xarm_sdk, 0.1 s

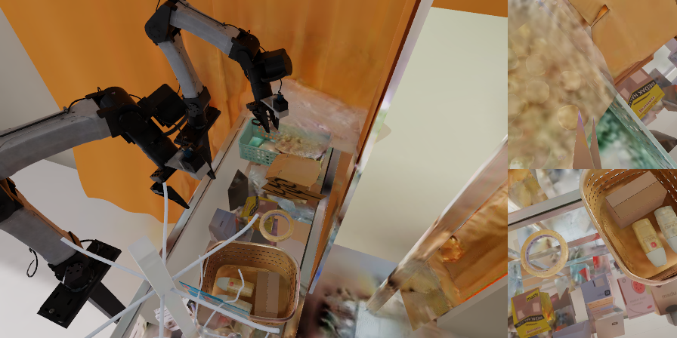R 247 -87 241, 66 -7 -75, -24 -96 -13, 88. L 295 272 136, 42 -33 -84, -64 -77 -2, 29. Camera 519 -435 820, -24 60 -77, 93 37 0
right.set_servo_cartesian([247.0, -86.8, 241.2, -170.4, -40.9, -20.2])
right.set_gripper_position(787)
left.set_servo_cartesian([295.3, 272.2, 135.5, -178.8, -32.4, -40.3])
left.set_gripper_position(257)

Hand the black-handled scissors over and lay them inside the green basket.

right.set_servo_cartesian([244.4, -99.4, 242.0, -174.3, -41.4, -18.6])
right.set_gripper_position(793)
left.set_servo_cartesian([292.3, 267.1, 137.2, -180.7, -33.8, -39.8])
left.set_gripper_position(0)
